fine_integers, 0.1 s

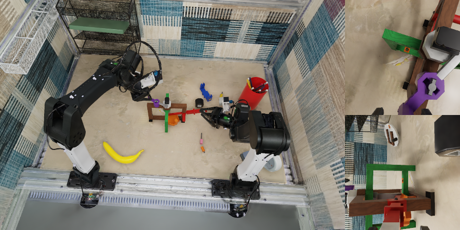R 326 -162 85, 45 86 -24, 0 -27 -96, 36. L 342 92 181, 17 -47 -86, -93 -35 1, 33. Camera -184 -28 946, 49 1 -87, 6 -100 2
32617,-16247,8469,-18031,3258,-4354,3621,34215,9170,18119,22826,-15717,6114,3291

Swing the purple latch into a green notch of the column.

33339,-16369,9046,-17914,3287,-4522,3612,34035,8956,17928,22856,-15741,6009,3314
